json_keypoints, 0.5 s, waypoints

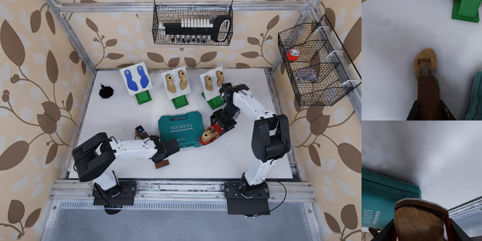R 268 -181 111, -24 28 -93, -78 -63 1, 61. L 226 175 77, 63 47 -61, 61 -79 2, 26. Camera -122 -27 947, 47 3 -88, 1 -100 -2
{"right": {"points": [296.6, -214.3, 222.5, 299.6, -155.4, 110.5, 236.5, -206.1, 111.3]}, "left": {"points": [150.2, 118.9, 150.5, 240.2, 157.1, 77.4, 212.5, 193.4, 76.4]}}

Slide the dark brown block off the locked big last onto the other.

{"right": {"points": [296.5, -214.3, 222.7, 284.0, -168.0, 110.8, 252.5, -193.3, 111.2]}, "left": {"points": [159.0, 127.6, 137.8, 239.7, 176.0, 62.7, 227.2, 191.6, 62.0]}}
